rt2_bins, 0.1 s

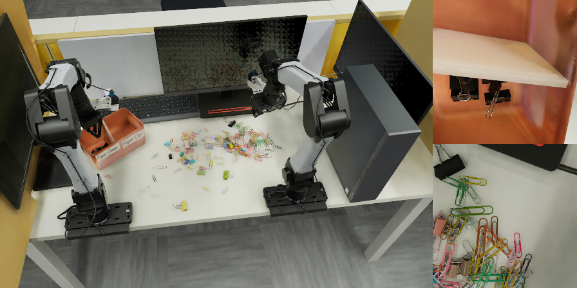R 284 -253 122, 25 11 -96, 35 -94 -1, 57. L 247 317 130, -10 -11 -99, -80 -58 15, 26. Camera -559 16 977, 64 -8 -76, -12 -99 0

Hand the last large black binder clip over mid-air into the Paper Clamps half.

0 132 139 120 128 126 147 102 132 129 132 128 124 127 185
